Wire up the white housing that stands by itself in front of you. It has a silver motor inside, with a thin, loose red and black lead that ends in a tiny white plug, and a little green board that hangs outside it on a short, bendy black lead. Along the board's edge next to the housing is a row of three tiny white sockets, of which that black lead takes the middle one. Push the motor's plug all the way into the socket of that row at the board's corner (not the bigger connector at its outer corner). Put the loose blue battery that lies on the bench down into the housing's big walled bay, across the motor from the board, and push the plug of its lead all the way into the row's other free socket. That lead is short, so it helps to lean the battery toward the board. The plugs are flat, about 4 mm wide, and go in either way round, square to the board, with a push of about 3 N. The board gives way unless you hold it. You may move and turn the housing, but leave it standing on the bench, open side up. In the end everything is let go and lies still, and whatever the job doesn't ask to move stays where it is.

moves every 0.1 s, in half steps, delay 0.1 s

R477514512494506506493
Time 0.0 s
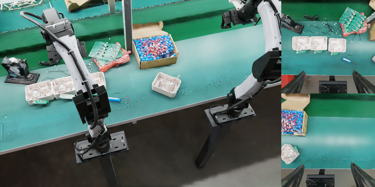C555 R595679462489588546596497528092 L424683417487590543596501527092

R451528524486512512493
R449532527484514513500
R445534532482520514492
R439532530485522515492
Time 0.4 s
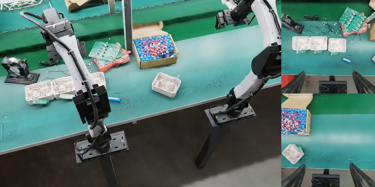C555 R588684465486591539596504527084 L424683417487590543596501527092

R442528527487522514500
R441528525486524512492
R434532522485526510492
R437530522487524509500
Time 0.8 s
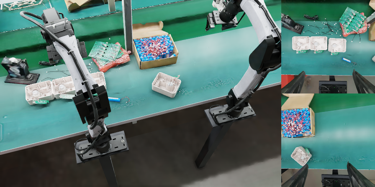C555 R577690467483594530598512519075 L424683417487590543596501527092

R435530519489526508492
R433530515489528506492
R432530514489526506500
R432534509488526504492
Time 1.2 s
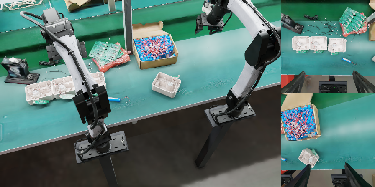C555 R566697468482596522598516509066 L424683417487590543596501527092

R431534507488528504492
R430534506490526503500
R430536501489528501492
R430536497491528500492
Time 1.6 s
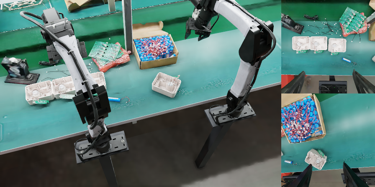C555 R555705467484598514599517498058 L424683417487590543596501527092

R429536495491528500500
R430536492492528498492
R431540489492528498492
R428538489494526497500
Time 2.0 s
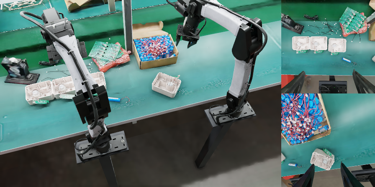C555 R544713463487599507598514487048 L424683417487590543596501527092

R452522499499522498500
R452522496501522497492
R447526490501522497492
R434538479497522495500
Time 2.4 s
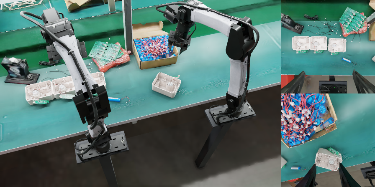C555 R536719459490600503597510477042 L424683417487590543596501527092

R450528488500518496500
R452528487501520497492
R449528484503522496492
R443538474501522493500
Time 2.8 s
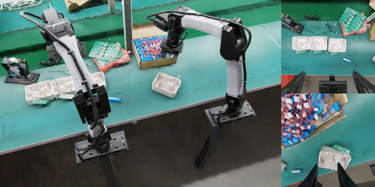C555 R528725453494600499595505470035 L424683417487590543596501527092

R453534480502520495500
R461526487503518496492
R466520491505518497492
R468522490505514497500
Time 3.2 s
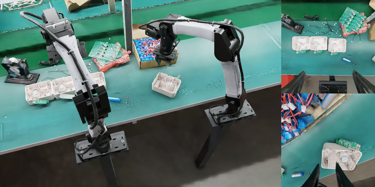C555 R522731448498600497593500463028 L424683417487590543596501527092

R468520490505512497500
R475516495505512497500
R478514498505510497500
R479512502506508499500
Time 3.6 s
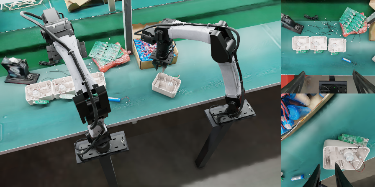C555 R519734444501600496591498459027 L424683417487590543596501527092

R479510502506506499500
R479510502506506499500
R478510501506506499500
R480506504506506499500
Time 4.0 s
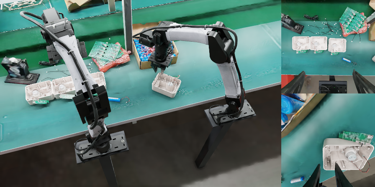C555 R517736442502600495590496457027 L424683417487590543596501527092

R482502509507504501500
R484498513507502501500
R487498514507502501500
R487498514507502501500
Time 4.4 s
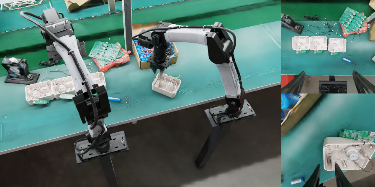C555 R517737441503600495589496455027 L424683417487590543596501527092

R488500511507502501500
R491500509
R494500506
R496500505
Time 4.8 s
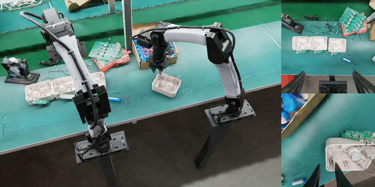C555 R516737442503600497589496455027 L424683417487590543596501527092

hold
hold
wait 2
R499516498
R497530499
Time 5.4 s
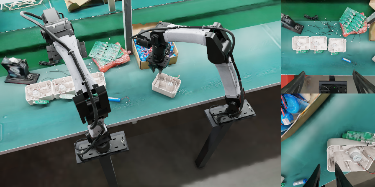C555 R515737443502600499589498454027 L424683417487590543596501527092

R504540495496498497500
R515542490494498494500
R518540488494498494495
R517534489494498494495
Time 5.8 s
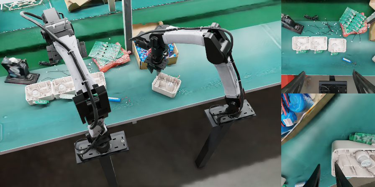C555 R513740444499600500589501454026 L424683417487590543596501527092

R517532489494498494500
R515532490494498494500
R517532489494498494500
R518536488494498494500
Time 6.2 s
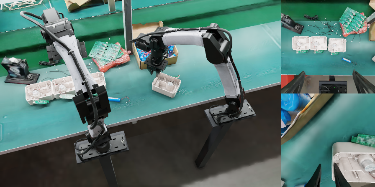C555 R512743444499600501589501454023 L424683417487590543596501527092

R520538487494498492500
R525534484492498489477
R529532482492498489477
R525528484493498490494
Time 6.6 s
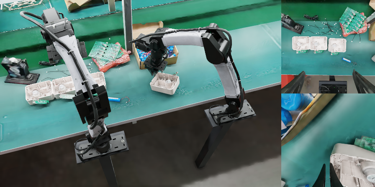C555 R512745445498600501589502454003 L424683417487590543596501527092

R522518486494498492500
R518514488494498494500
R517512489494498494500
R513510491495498496500
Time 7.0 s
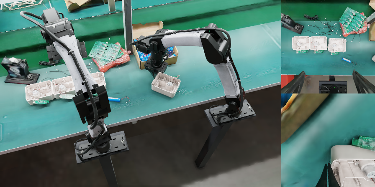C555 R513746444500600500589500454000 L424683417487590543596501527092

R510506493
R508504494
R504500495
hold
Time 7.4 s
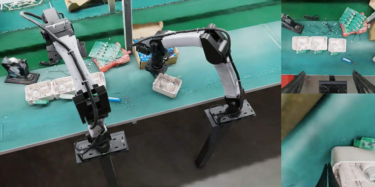C555 R514747443501600499589499455000 L424683417487590543596501527092

hold
hold
hold
hold
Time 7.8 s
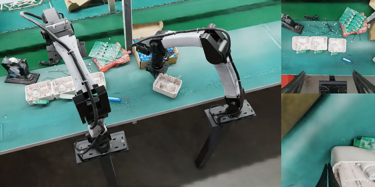C555 R514747443501600499589498455000 L424683417487590543596501527092

hold
R498470501
R498444501
R495438503
R487442505508502511500
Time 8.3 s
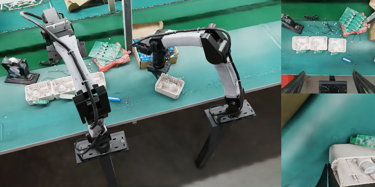C555 R517745441507600495589492456000 L424683417487590543596501527092

R488454507509502513500
R486456508509502513500
R486462508508502511500
R488470507507502510500
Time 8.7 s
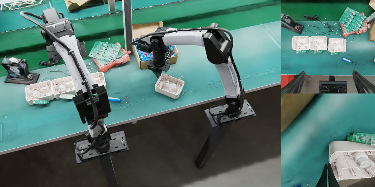C555 R517743441505600496589493456000 L424683417487590543596501527092

R488470507507502510500
R488470507507502510500
R488472507506502508500
R489480506506502506500
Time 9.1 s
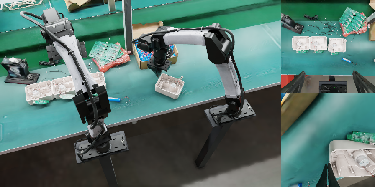C555 R517741441504600497590495456000 L424683417487590543596501527092

R489490506
R492492506
R494492506
R496494505
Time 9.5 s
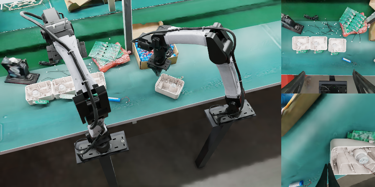C555 R516739441502600497589497455000 L424683417487590543596501527092

R497496504
hold
R501506502500500500522
R501512502500500500522
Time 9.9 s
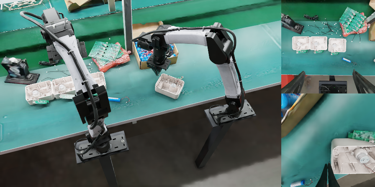C555 R516739442502600498589497455003 L424683417487590543596501527092

R501522502500500500514
R503530501
R510536497
R514534492496500493500
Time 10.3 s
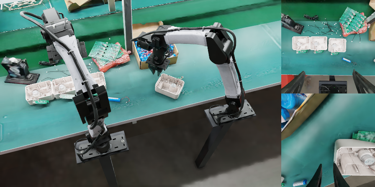C555 R514740443499600500589501455020 L424683417487590543596501527092

R514534492496500493500
R515538494496500493500
R515542494496498493500
R514544492496500493500
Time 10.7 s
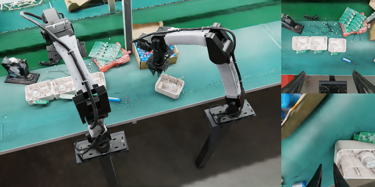C555 R514741443499600500589501455020 L424683417487590543596501527092

R514540492496498493500
R516536491495498491500
R516532491495498491500
R516532491495500491500
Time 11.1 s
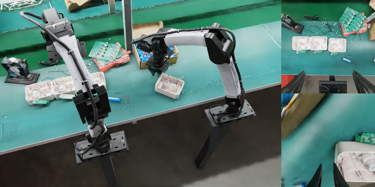C555 R514743443498600500589501455020 L424683417487590543596501527092

R514532492495500491500
R514532492495498491500
R512528493496498493500
R509524495497500495500
R510520497497500495500
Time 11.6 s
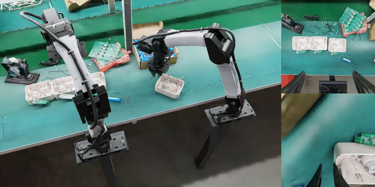C555 R515744442499600500589500455020 L424683417487590543596501527092

R509516495497500495500
R507512496
R505506497
hold
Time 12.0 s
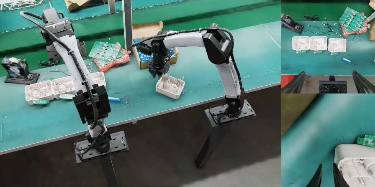C555 R516746442501600499589499455020 L424683417487590543596501527092

hold
hold
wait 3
R500488500
R498476501
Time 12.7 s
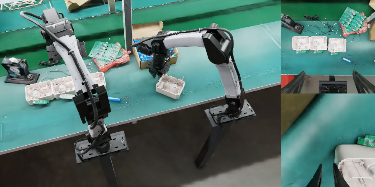C555 R516747442501600499589499455020 L424683417487590543596501527092

R496464502
R486452508
R477446512504500507500
R475444513505500509500
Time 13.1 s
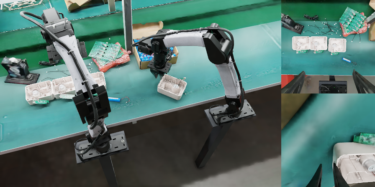C555 R518744441505600497589494455020 L424683417487590543596501527092

R482454509505500509500
R489464506505500509500
R491470505505500509500
R496472505506500511519
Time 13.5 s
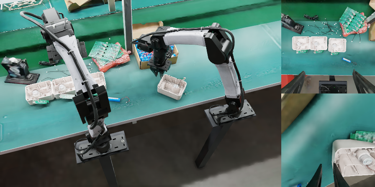C555 R518741441506600496589493455020 L424683417487590543596501527092

R502474504506500511519
R506472503506500511510
R500464509508500514500
R498462510508500514500
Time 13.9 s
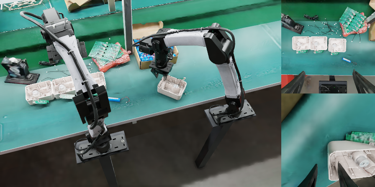C555 R521743439508600495589490455038 L424683417487590543596501527092

R494464510508498514500
R490464512508498514500
R489464513508498514500
R487462514508500514500
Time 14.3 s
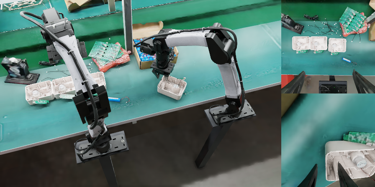C555 R522743438508600495589490455038 L424683417487590543596501527092

R485462515508500514500
R485462515508500514500
R487466514507500512500
R490478512505500509500
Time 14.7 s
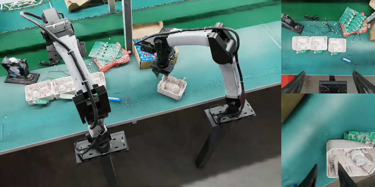C555 R521741439505600497589494455038 L424683417487590543596501527092

R493488508
R494494506
R496494505
R495494503
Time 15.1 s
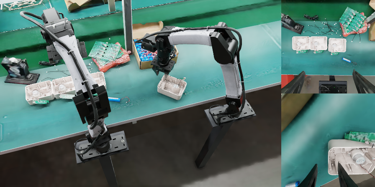C555 R521739440503600498589496455038 L424683417487590543596501527092

R496496502
hold
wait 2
R500504500
R502510499
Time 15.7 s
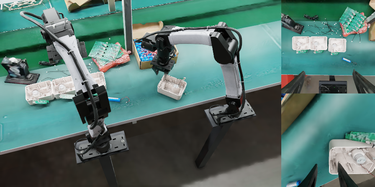C555 R520739440502600498589497455038 L424683417487590543596501527092

R505514497
R512520493
R520526491495498496500
R524530489494498494500
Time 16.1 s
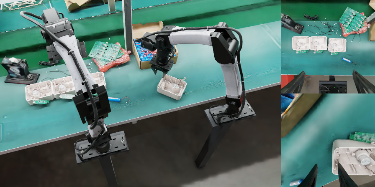C555 R519739441499600500589501455038 L424683417487590543596501527092

R521530489494498494500
R518530488494500494500
R516530487494500494500
R516532487494500494500
